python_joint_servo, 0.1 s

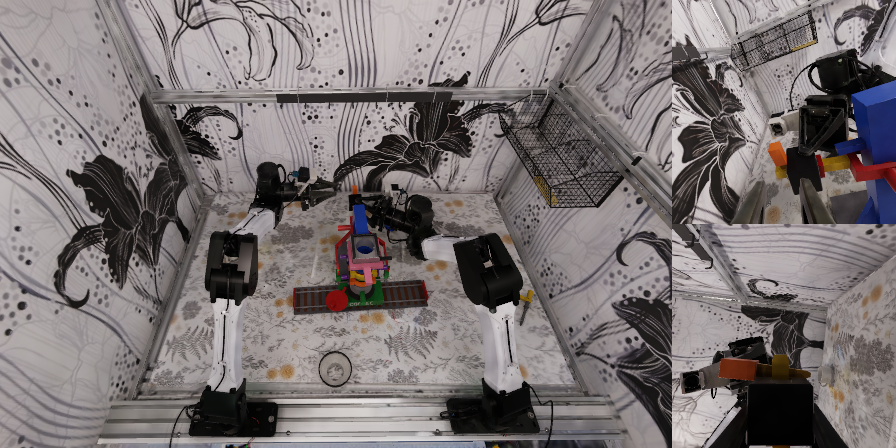R joints 18 130 81 52 -44 85, 525 -15 196, 46 89 4, 11 -1 -99, 40. L joints -6 137 108 35 78 13, 535 70 252, 7 -100 -1, -94 -7 -34, 25. Camera -129 58 897, 64 0 -77, -1 -100 -1
right.servo_j([0.313, 2.277, 1.413, 0.911, -0.776, 1.488])
right.gripper.move(0.040)
left.servo_j([-0.098, 2.398, 1.878, 0.611, 1.366, 0.235])
left.gripper.move(0.025)

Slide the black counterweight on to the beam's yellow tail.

right.servo_j([0.315, 2.267, 1.423, 0.796, -0.773, 1.556])
right.gripper.move(0.000)
left.gripper.move(0.026)
